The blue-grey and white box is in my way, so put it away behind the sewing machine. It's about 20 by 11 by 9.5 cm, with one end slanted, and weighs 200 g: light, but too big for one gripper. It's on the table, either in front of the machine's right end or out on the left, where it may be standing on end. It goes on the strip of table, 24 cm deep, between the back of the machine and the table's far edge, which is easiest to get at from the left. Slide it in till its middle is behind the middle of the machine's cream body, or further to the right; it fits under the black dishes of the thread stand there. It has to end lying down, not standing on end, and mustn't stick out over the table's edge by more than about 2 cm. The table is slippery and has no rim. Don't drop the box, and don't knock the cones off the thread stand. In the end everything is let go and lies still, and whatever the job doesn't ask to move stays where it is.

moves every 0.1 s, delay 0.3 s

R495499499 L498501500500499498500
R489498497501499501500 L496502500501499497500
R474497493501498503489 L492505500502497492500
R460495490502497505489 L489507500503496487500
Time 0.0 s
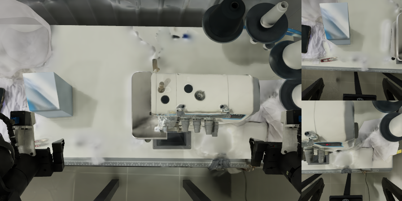C582 R575659247501589545600500499093 L440656245497588547600502502093

R442494486503497507480 L483510501506495480495
R432494483503498509486 L482511504508495476495
R424498486503499511478 L480514508510494472494
R424501491504500512485 L481515513512495470500
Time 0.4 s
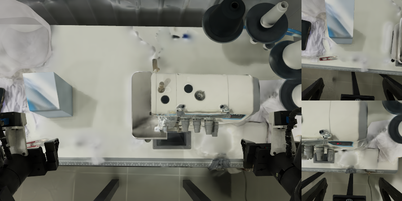C582 R566658246495589546600503505080 L435659245500588547599495510092

R424506499504502512477 L480519518513495468495
R424508505505503513485 L479521521513495467500
R425510513506504513477 L480520524514495467495
R424513521506504513484 L480519525515494468500
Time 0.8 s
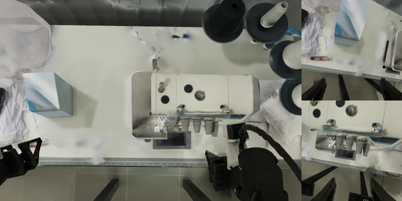C582 R535659239479587545597513519049 L422666245516582555591466524084

R423517528506503514477 L481518526516493468495
R422518531507501514485 L481518527515491468500
R423520534508500515481 L483517528515490468500
R422520537509499515488 L484517529514490468500
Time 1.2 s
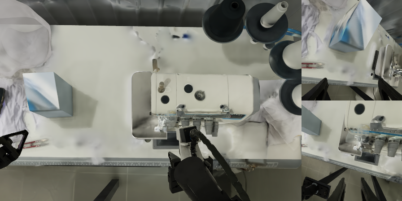C582 R513663239469584546595522523023 L413674250532571563576441527079

R423522540509498515500 L486516529514489468500
R423523542509497515500 L486515530513489469500
R425525543508496515500 L489514529513489469500
R425525542508495516500 L489513530513489470500
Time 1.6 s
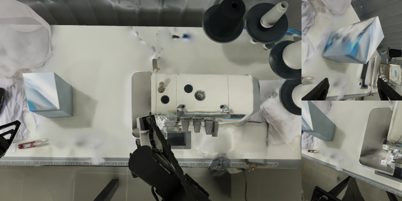C582 R486675248458578547591532528000 L404685258542551575549418528077

R425523544508494517500 L493512530513490471500
R424518546509494518500 L494509531513491473500
R428514546509495516500 L497505531512494479500
R434513544508496513500 L499501530511497485500
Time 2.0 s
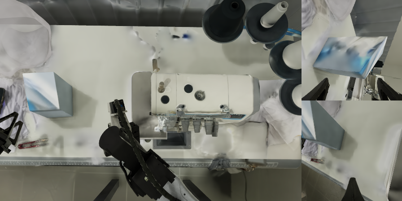C582 R469689259452574547587537531000 L401694263542535584524407527077

R445510536506497510500 L502498526509499491500
R455508529505498507500 L504496520508501496500
R468503519504498505500 L504494513506501499500
R477501513503499504500 L503497508504501500500
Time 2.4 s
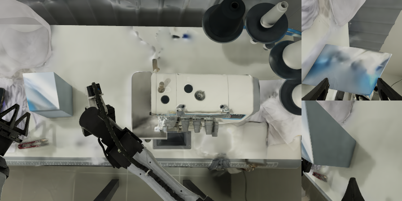C582 R449701272443567547582545536000 L399702271540520589501402522077

R485498506502499503500 L502501504
R489496502502499502500 L502503502
R491496501 L501504501
R492496500 L502504500
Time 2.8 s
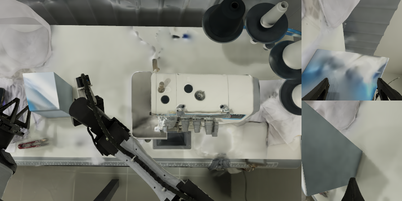C582 R441704279440564549580547538000 L400700275540515590500401516077

R492497500 L502504500
R492498499 L502504500
R493499499 L502504500
R496499500 L502503500
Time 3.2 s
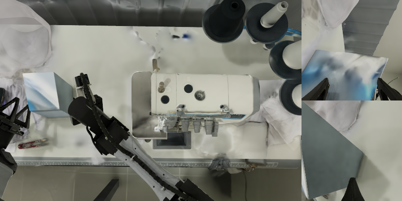C582 R440704279440563549580547538000 L400700275540514591500401515077

R498499501 L502502500
R500499502
hold
hold
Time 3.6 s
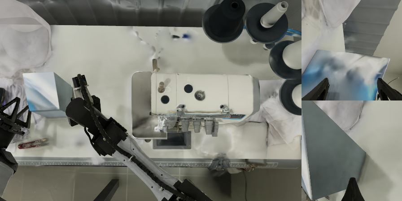C582 R438704278439562549579547539000 L400701275540514590499401516077

hold
hold
R498502502 L503501501
R495503503 L506503503
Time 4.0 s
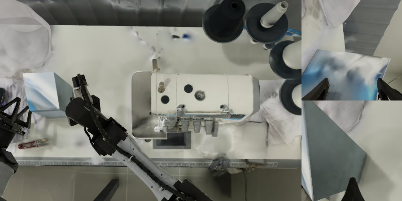C582 R438703279438562549579547539000 L400701275540514590499401516077

R490503504 L510504505500501500500
R488504502499500500500 L512504506500501500500
R486503498499499501500 L512503505500501500500
R486503493498498501500 L512501503500501500500
R489503492 L507500502500501500500
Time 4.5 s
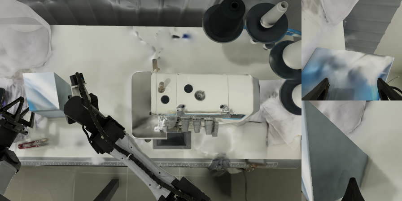C582 R435703281437560550578548540000 L404702276543514589499401516077

R491502492 L505500501
R493502492 L505499501
R494502492 L505499501
R494502492 L505499500
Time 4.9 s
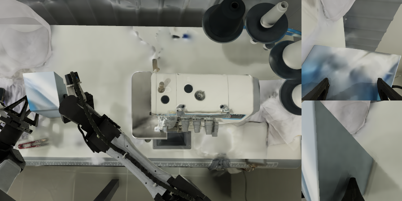C582 R432703281437559550577549541000 L406703277543514589499401516077

R494502492 L505499500
R494502492 L504499500
R494502492 L504499500
R495502493 L504499500
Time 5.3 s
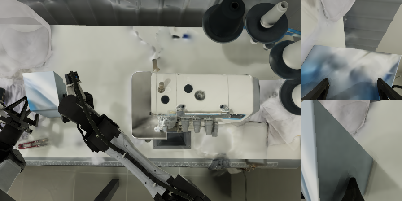C582 R432703281437560550578549540000 L406703277543514589499401516077

R495502493499497501500 L504499500
R495502494500497501500 L504499500
R495501494500497501500 L504499500
R495501494 L504499500
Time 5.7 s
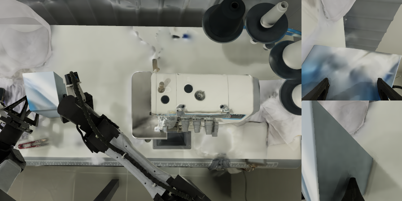C582 R432703281438560550578549539000 L406703277543514589499401516077

R496501494 L504499500
R496501495 L504499500
R496502495 L503499500
R496501495 L504499500
R497501495 L504498500
R497500495 L503498499
R497500495 L503499499
R497500495 L503499499
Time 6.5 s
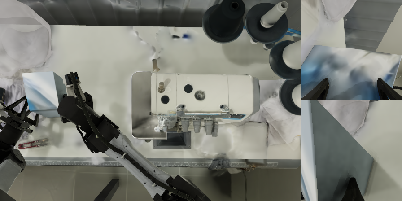C582 R432703281437559550578549539000 L406703277543515589499401516077

R497500495 L503499499
R497500495 L503499499
R497500495 L503499499
R497500495 L503499499
R486490490500496503500 L512499498501504498500
R476480486501493506500 L521498496501507497500
R474473485502493507500 L523496496500508497500
R472467485503492509500 L524494495499510496500
R473464485503492510500 L524492495497510495500
R473462485504492510500 L524491495495510495500
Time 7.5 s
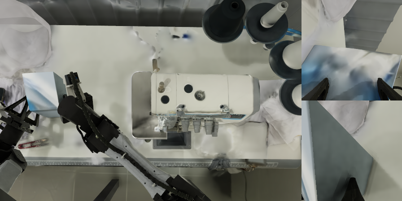C582 R432703281438560550578549539000 L406703277542514590499401516077

R474461485504492511500 L525491494493510494500
R475460484504492511500 L526491494492510494500
R476459484505492512500 L527491494490510493500
R477458483505492512500 L529490493489510492500
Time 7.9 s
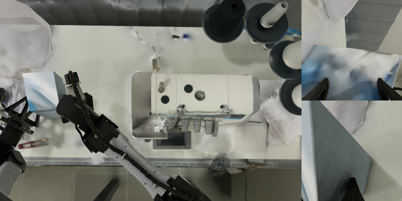C582 R433703281439562549579548538000 L407702276541518590499402520077

R479457481504491512500 L531490492488510491500
R480457480504491512500 L531490491487510491500
R480456480504491512500 L532489491486510491500
R480456480504490512500 L532489491484510491500
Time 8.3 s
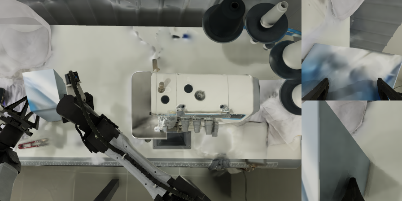C582 R434702281440562550580547538000 L408701276540528587498405531077

R481455480505490513500 L533489490483509490500
R481455479505490513500 L534490488481508489500
R481455479505490513500 L534491487480507489500
R481455480505490513500 L533492486478507489500
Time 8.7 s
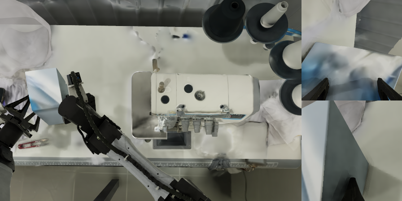C582 R435701280440562550580547537000 L410699275540538583499409542077

R481456480505490513500 L533494486477506488500
R481457480506489514500 L534496484476505488500
R481459480506489514500 L534498483475504487500
R481460480506489513500 L534500482474504487500
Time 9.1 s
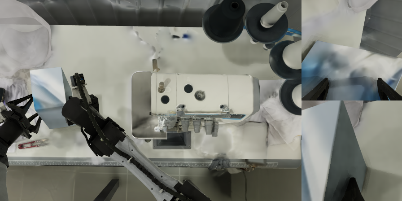C582 R438700279441562551580547537000 L412698275541551575499417556077

R481461480505489513500 L533502481472503486500
R481462479505489513500 L532506481471502486500
R481464479505489513500 L531510480470502486500
R481464478505488513500 L530515480469501486500
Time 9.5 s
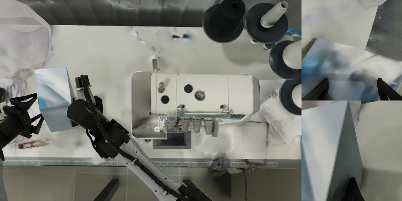C582 R441701278441562552580547537000 L416696275542563566500428569077

R480466478505488513500 L528518478467499486500
R480466479505488513500 L527521476465498487500
R482468479505489512500 L529523473463498487500
R484469480505489511500 L530526471462498487500
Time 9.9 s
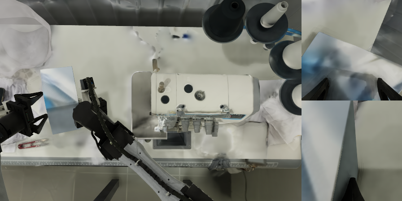C582 R444703277441562552580547536000 L419695275543572555502439579077

R486471480505489511500 L531528469461498487500
R487473482505490510500 L531531467459498487500
R488474484505491510500 L531534465458498487500
R490475486506492509500 L532536463457498487500
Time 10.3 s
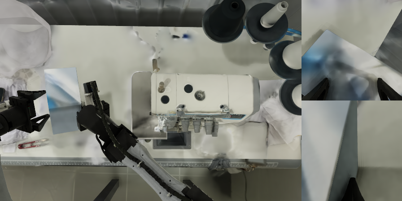C582 R446706274438560551579549538000 L421695276542580542500453588077

R491475488506492509500 L531538463457498487500
R493474491507494509500 L531539462457499488500
R493471495508495509500 L529539463459499489500
R493469498509496509500 L528538463460499490500
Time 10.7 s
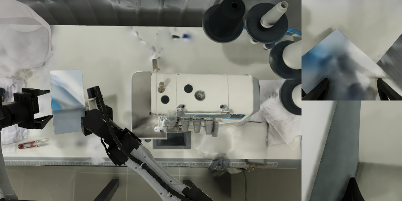C582 R447711270436562546577550539000 L423698276544585529498469595077

R494472498508496507500 L527539464462499490500
R496475498507496506500 L528541464462500490500
R496477498506496505500 L527541465465501490500
R497479498505497504500 L527541467467501490500
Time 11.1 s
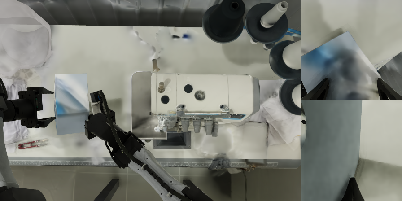C582 R448713268435560546576552540000 L425700276545588518495482598077

R500485499504497502500 L523543468469501492500
R504491499502498499500 L520544469471502493500
R508494501501500497500 L516545470472502495500
R512497503501501495500 L512545471474502497500
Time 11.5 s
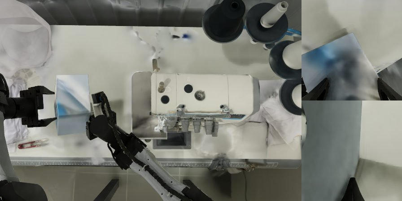C582 R449713268434558547575552541000 L425701275545588514493488599077

R516500505500502494500 L509545472474502498500
R518502506500503493500 L507546472475502499500
R518502506500503494500 L507546473475502498500
R518502506500503494500 L508545472476503498500
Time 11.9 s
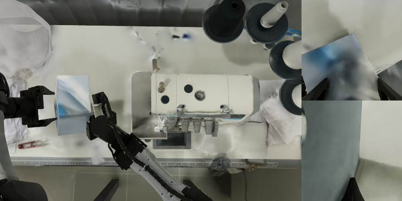C582 R449713268434558547575552541000 L425702275545588513492490599077

R518502506500504494500 L508544473476503498500
R517502506500504494500 L509543473476503498500
R517502506500503494500 L509543473477503498500
R517501507500503494500 L509543472476503497500
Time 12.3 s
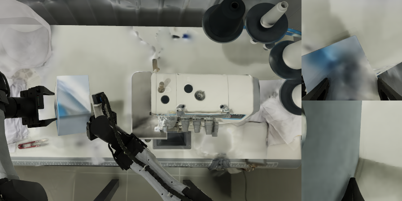C582 R449714268434558547575552541000 L424703275544589512492491599077

R516501507500503494500 L509542473477503497500
R514501507500503495500 L508541474477503497500
R511500507501503497500 L508542473477503497500
R507499506501503498500 L507541473477502497500
